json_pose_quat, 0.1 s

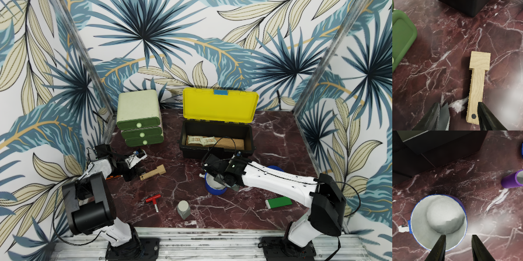R 242 -79 128, 41 -13 -90, -44 -90 -7, 31. L 325 319 72, 42 -53 -74, -83 -55 -8, 45. Camera -102 68 904, 61 -2 -79, -1 -100 1
{"right": {"position": [0.242, -0.079, 0.128], "rotation": [0.015, 0.949, -0.227, 0.218], "gripper": 0.031}, "left": {"position": [0.325, 0.319, 0.072], "rotation": [0.137, 0.815, -0.452, 0.336], "gripper": 0.045}}

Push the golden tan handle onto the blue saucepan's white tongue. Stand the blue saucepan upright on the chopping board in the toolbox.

{"right": {"position": [0.225, -0.081, 0.121], "rotation": [0.043, 0.949, -0.248, 0.191], "gripper": 0.030}, "left": {"position": [0.312, 0.316, 0.071], "rotation": [0.171, 0.799, -0.484, 0.314], "gripper": 0.046}}
